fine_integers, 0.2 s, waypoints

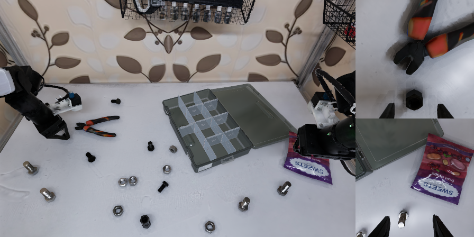R 296 -345 142, 40 -6 -91, -14 -99 0, 50. L 454 351 32, 13 -18 -97, -75 -67 2, 47. Camera 10 -13 571, 68 -2 -74, -3 -100 0
29604,-34493,14184,30370,-2124,6443,4953,45434,35136,3209,27515,-12283,3022,4749

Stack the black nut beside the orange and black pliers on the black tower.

29626,-34495,14202,30382,-2125,6422,4938,45583,35273,2202,27519,-12341,3203,4790
